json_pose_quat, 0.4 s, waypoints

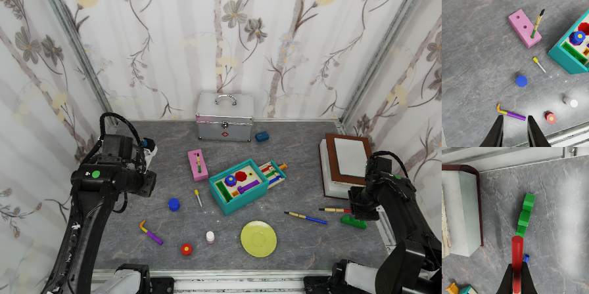R 214 -396 113, 15 -15 -98, -98 11 -17, 10. L 243 267 264, 49 -16 -86, -33 -95 -1, 27. Camera -127 59 881, 63 -1 -78, -1 -100 0
{"right": {"position": [0.214, -0.396, 0.113], "rotation": [0.007, -0.657, 0.746, -0.109], "gripper": 0.010}, "left": {"position": [0.243, 0.267, 0.264], "rotation": [0.041, 0.950, -0.160, 0.266], "gripper": 0.027}}

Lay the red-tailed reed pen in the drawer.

{"right": {"position": [0.310, -0.360, 0.211], "rotation": [0.001, -0.790, 0.552, -0.267], "gripper": 0.000}, "left": {"position": [0.244, 0.267, 0.264]}}
